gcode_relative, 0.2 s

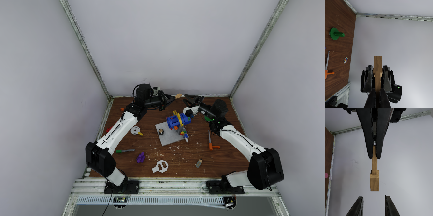R 393 -75 365, 61 79 9, 12 -20 97, 31. L 378 0 381, 39 -90 -21, 12 -17 98, 7. Camera -130 49 910, 64 2 -77, 0 -100 -2

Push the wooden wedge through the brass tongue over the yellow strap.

T1 G91 G1 X4.1 Y6.3 Z0.7 A-0.1 B-0.1 C0.5 S30.4
T2 G91 G1 X0.0 Y0.0 Z0.0 A0.0 B0.0 C0.0 S0.0
